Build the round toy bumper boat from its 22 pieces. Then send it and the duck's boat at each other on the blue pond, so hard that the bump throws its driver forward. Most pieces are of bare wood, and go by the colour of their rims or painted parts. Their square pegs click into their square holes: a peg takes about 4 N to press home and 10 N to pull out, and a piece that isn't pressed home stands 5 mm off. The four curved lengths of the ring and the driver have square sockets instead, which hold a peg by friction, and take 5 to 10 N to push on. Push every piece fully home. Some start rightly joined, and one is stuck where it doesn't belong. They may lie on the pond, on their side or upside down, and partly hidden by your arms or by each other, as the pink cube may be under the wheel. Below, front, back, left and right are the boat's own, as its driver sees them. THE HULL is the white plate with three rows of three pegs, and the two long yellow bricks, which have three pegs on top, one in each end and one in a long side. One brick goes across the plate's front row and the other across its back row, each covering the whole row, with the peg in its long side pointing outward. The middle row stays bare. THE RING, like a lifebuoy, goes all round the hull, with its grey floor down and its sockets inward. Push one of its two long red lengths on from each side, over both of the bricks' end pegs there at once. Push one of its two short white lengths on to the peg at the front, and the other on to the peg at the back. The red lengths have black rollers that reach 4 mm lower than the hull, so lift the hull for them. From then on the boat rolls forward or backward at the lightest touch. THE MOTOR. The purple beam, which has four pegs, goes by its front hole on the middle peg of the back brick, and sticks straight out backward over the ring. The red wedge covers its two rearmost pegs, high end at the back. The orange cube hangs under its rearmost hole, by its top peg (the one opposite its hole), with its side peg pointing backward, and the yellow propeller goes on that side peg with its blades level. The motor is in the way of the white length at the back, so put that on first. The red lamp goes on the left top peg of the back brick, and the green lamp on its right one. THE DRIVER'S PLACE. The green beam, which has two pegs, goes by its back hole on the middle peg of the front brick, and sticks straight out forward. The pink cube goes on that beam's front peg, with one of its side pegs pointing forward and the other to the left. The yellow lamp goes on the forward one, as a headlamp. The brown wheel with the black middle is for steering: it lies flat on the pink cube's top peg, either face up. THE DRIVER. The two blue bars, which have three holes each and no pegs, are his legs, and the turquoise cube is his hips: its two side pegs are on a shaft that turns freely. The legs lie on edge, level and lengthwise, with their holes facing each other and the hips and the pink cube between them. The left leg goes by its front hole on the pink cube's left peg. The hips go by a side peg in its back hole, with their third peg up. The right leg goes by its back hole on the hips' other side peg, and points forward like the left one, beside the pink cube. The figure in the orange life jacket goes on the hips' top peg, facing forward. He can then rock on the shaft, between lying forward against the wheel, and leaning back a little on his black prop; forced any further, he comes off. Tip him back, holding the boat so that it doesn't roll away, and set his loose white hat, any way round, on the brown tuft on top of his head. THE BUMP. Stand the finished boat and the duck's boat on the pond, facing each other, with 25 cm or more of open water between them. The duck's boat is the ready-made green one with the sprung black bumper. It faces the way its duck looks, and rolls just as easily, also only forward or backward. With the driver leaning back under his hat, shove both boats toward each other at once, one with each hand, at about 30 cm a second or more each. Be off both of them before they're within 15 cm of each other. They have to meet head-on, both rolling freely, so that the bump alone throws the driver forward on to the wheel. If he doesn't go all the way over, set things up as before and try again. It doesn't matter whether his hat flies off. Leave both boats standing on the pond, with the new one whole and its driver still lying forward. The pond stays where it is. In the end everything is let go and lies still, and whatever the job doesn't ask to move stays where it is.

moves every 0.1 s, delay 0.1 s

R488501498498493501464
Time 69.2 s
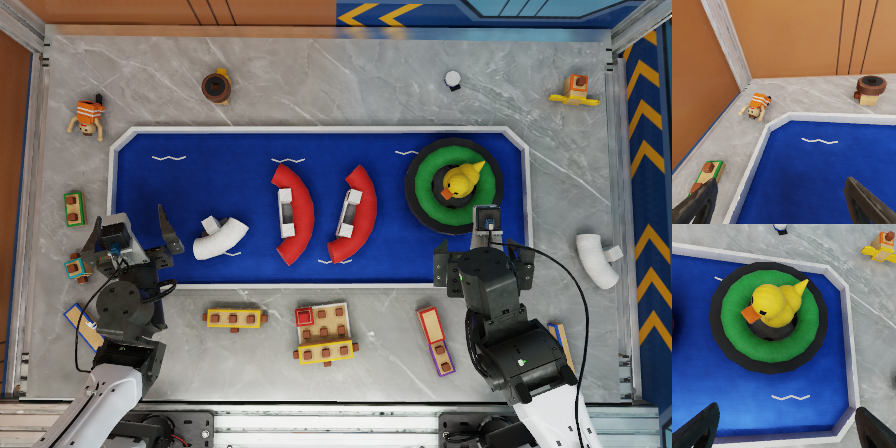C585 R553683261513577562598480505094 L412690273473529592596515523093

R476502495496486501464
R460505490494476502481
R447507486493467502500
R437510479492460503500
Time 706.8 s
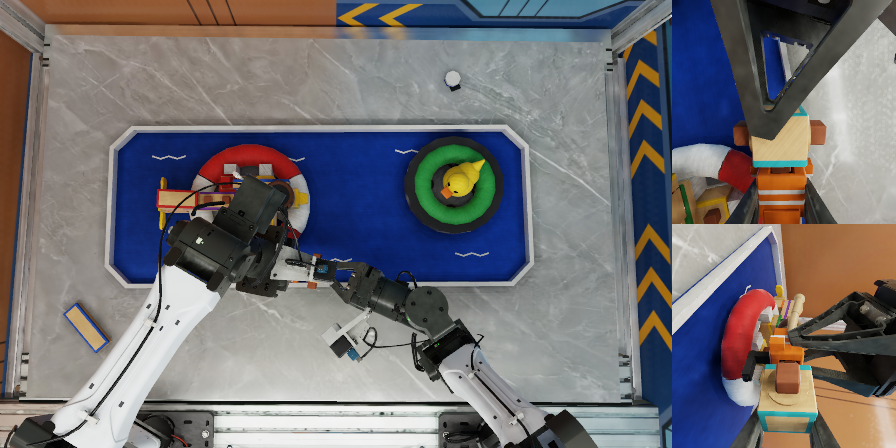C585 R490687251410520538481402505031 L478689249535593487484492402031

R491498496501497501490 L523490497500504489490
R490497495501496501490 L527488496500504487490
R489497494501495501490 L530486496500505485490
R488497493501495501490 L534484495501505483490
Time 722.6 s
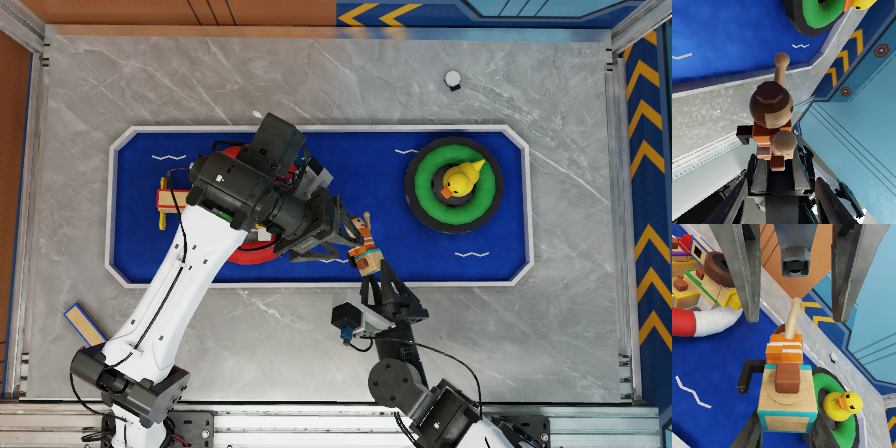C585 R512679252477532592567437539031 L503668256574558465568437538050

L504507497
L505504498
L503499498503500500500
L501494500503500499500
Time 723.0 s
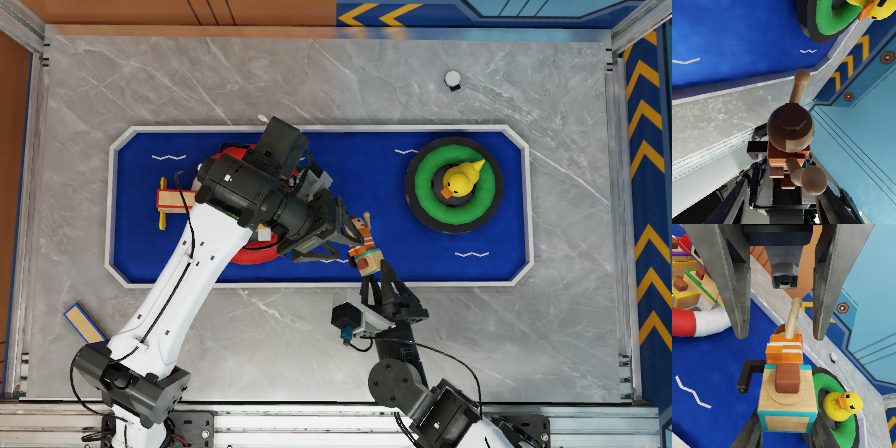C585 R512679252477532592567437539031 L504672256573558464568439540050

L500492500
L500491499
L501491498
L501491498
L501491498
L501491498
L500491499
L499492499
L499492499
L499492499
L499492499
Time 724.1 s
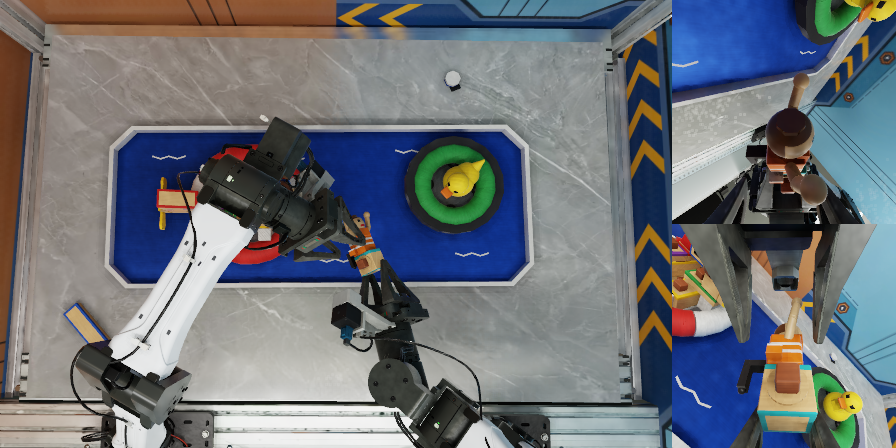C585 R512679252477532592567437539031 L504672257573558465568438539050

L499492498
L500492498
L500492499
L499493499
L499493499
L499493499
L499493499
L499493499
L499493498
L499494499
L499495499
L499496499
L500496499
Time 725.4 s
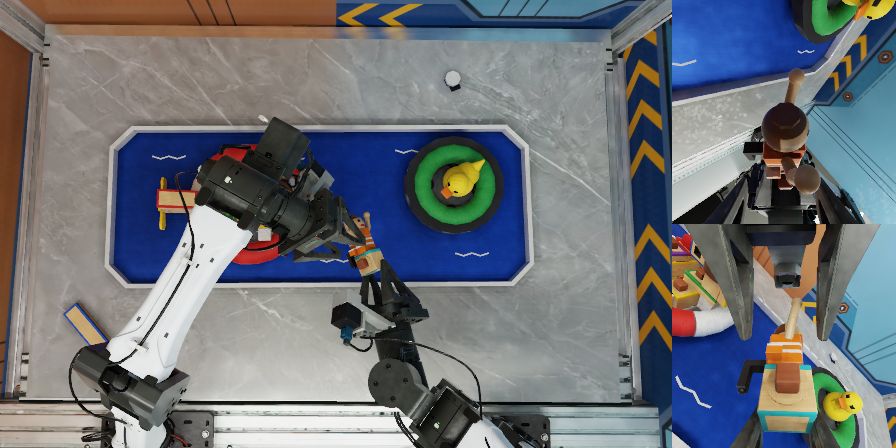C585 R512679252477532592567437539031 L504671257573558465568438539050

L500496499
L499494498
L500492497502500501500
L500494498
L500496499501500500500
L500497499
L500498499
L500497499
L500498499
L500498499
L500498499
L500498499
L500497499
L500498499
L500498499
L500498499
L500498499
L500498499
L500498499
L500498499
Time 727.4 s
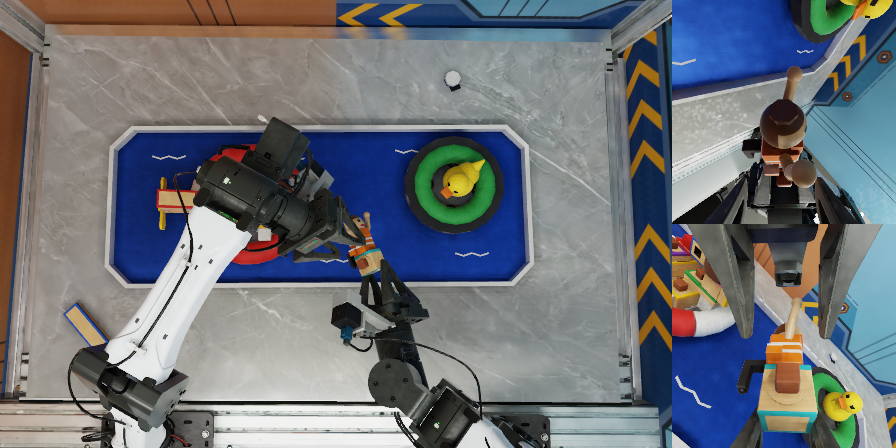C585 R512679252477532592567437539031 L504670257574558466568438539050

hold
hold
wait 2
L505504497
L509506494501500501500
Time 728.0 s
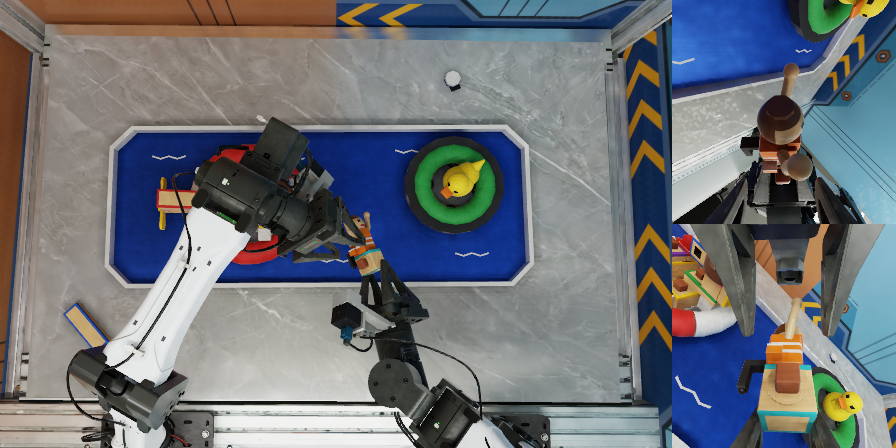C585 R512679252477532592567437539031 L504670256574558466568437539050

L512509493
L513509495
L512508499
L509508502
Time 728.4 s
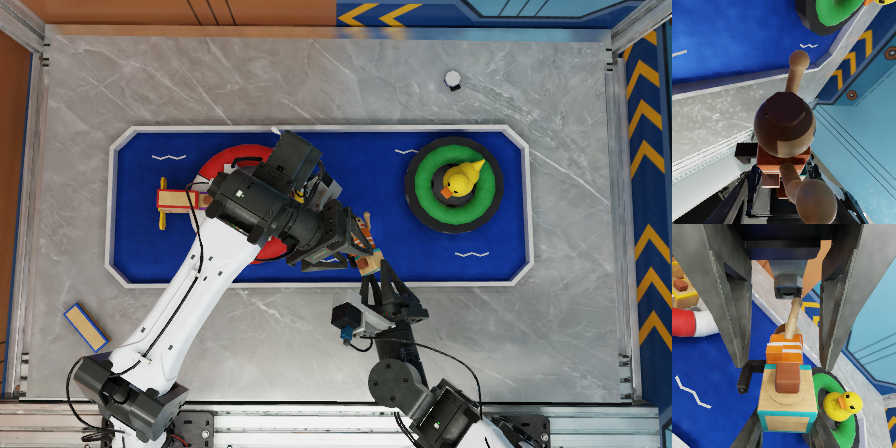C585 R512679252477532592567437539031 L508673253572559465569438538050

L508507502
L507506501
L507505500
L507505500
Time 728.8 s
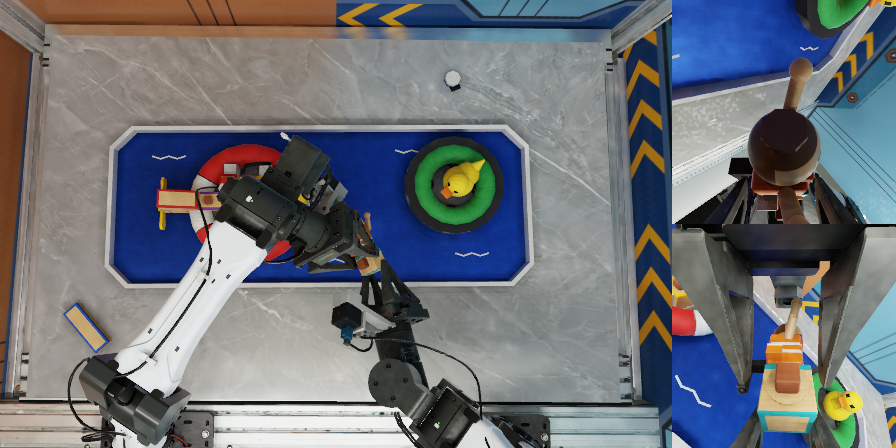C585 R512679252477532592567437539031 L510675252573559465569438539050

R499498501 L505504502
R498498501 L503504503500500499500
R497498500 L502504503
R497498500 L502504503
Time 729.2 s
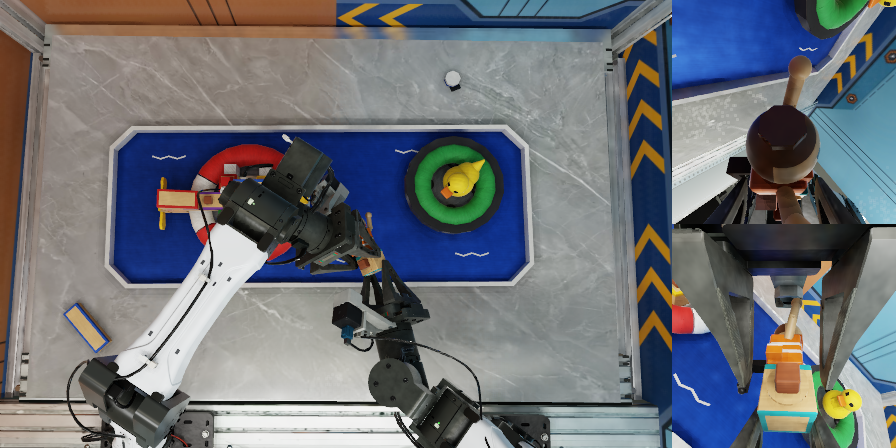C585 R513679252478532592567436538031 L510675252573559466568438539050

R497498500 L502504503
R498498501 L502504503
R498498501 L502504503
R498498500 L502504503
R497498500 L502504503
R497498500 L502504503
R498498500 L502504502
R498498500 L502504502
R497498500 L502504502
R497498500 L502504502
R497498500 L501504502
R497498500 L501505501
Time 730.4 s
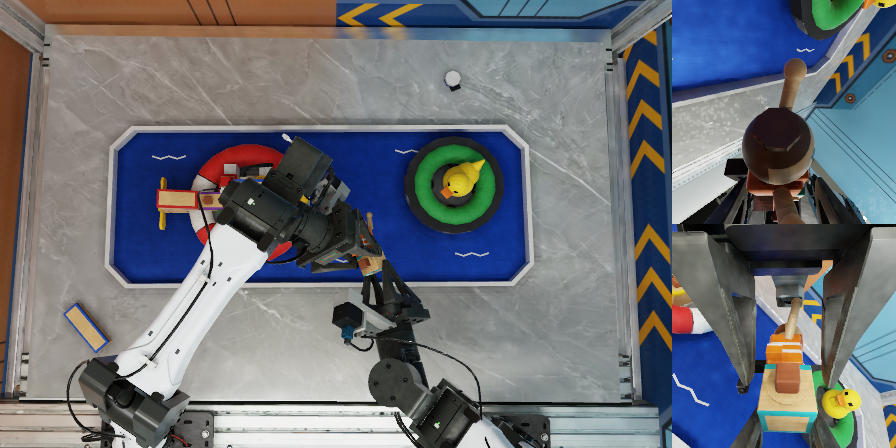C585 R513679252478532592567436538031 L511674253574559467568437538050

R497498500 L500505499
R497498500 L500505499
R497499500 L500505499
R498498500 L499505498497500501500
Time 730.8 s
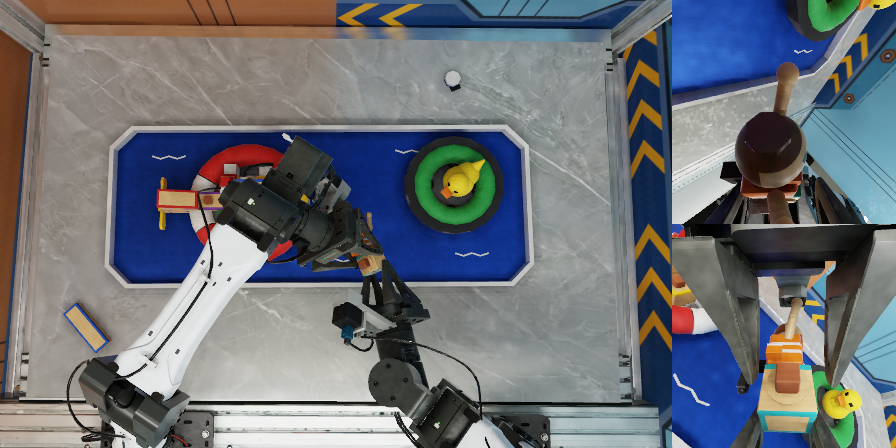C585 R513679252477532592567436539031 L511674253574559467567436537050

R498498501 L499505498497500501500
R498498501 L499505498497500501500
R498498501 L499505498497500501500
R499498501 L499505498497500501500
R499498501 L499505498497500501500
R499498501 L499505498
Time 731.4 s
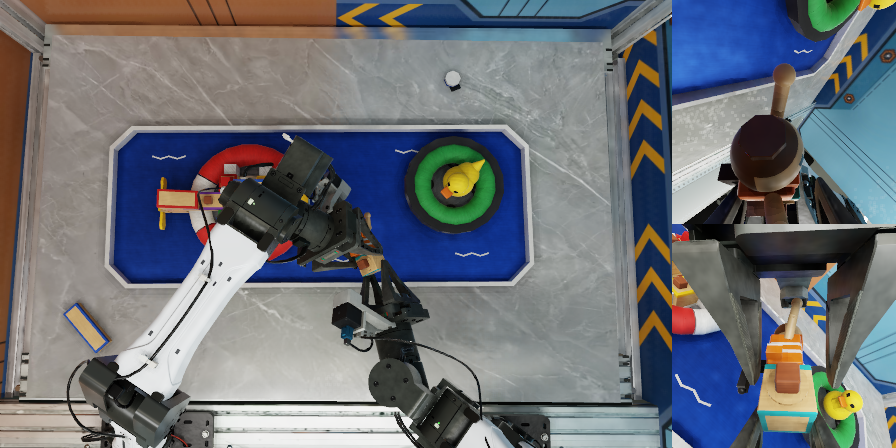C585 R512679252477532592567437539031 L511675253574559467567436537050

R499498500 L499504498
R499498501 L500503499
R499498501 L500502500
R499498501 L499502500500500501460
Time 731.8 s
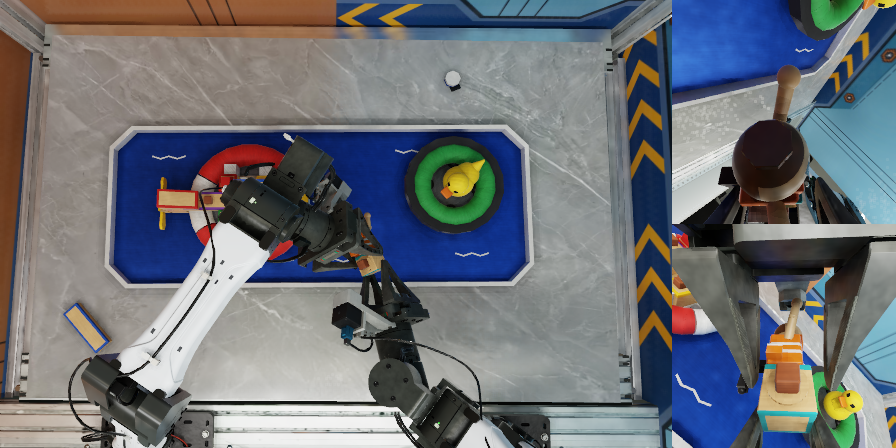C585 R512679252477532592567437539031 L511675253574558466567437538050

R499498500 L499502501500500501460
R498498500 L500501501501500501468
R499498501 L500500501501500501470
R499498501 L500500501501500501470
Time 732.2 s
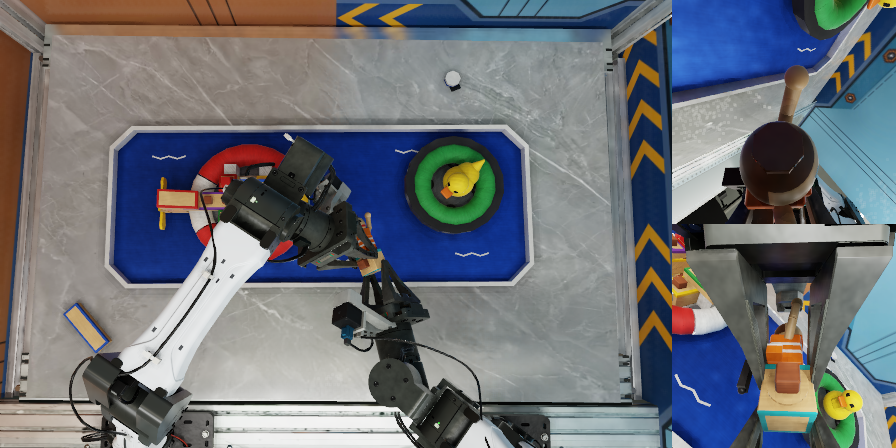C585 R512679252477532592567437539031 L511675253574558466568437539031

R499498501 L500500501501500501470
R498498500
R498498500
R498498500
R499498501
R499498501
R499498500
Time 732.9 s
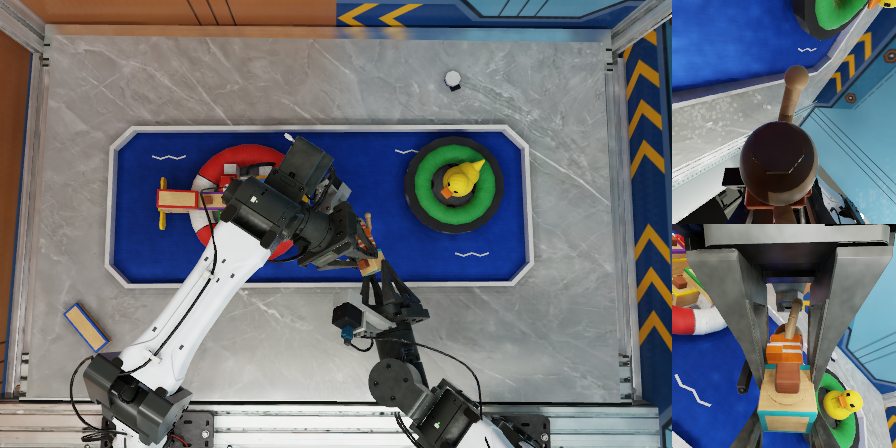C585 R512679252477532592567437539031 L511675253574558465568438539030

R498498500
R498498500
R499498501
hold
hold
R498499500
R498499500
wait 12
R504504500499501498490 L499496501501500499490
R508510499497502495490 L498492503501499498490
R511514499497503494490 L497490504502499497490
R514517499496504492490 L497488505502499497490
R514517499496504492523 L497488505502499497490
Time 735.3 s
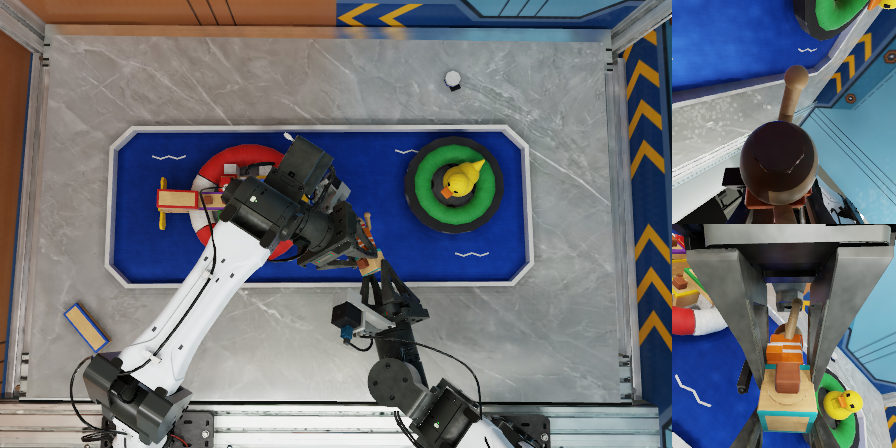C585 R512679252477532592567437539031 L511675253573559466568438539030

R513517498496503493523 L498488504503499497490
R513518498496503493521 L498489503502499497490
R513519497496503492500 L499488502502500496490
R513519497496503492500 L499487501501500496490
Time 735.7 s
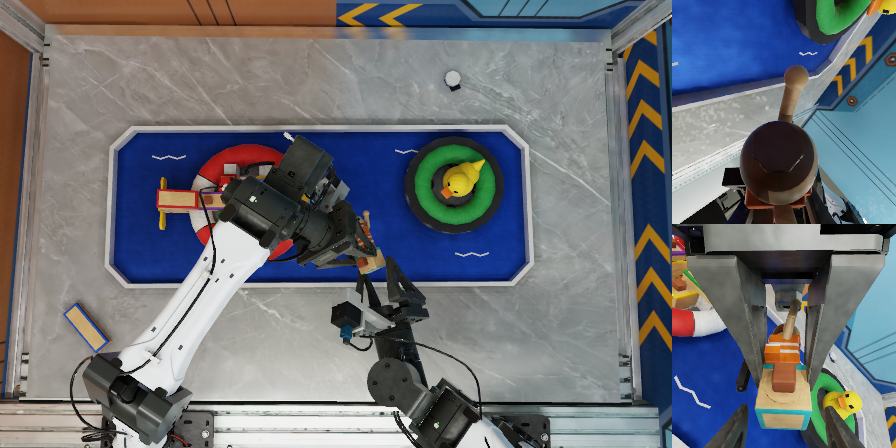C585 R512679252477532592567437539053 L511676254573560467569438538030

R513519497496503492500 L499487501501500496490
R515516488496503493500 L500486500501500495490
R517512479496503494500 L500486500500500495490
R520495485497507500500 L500486500500500495490
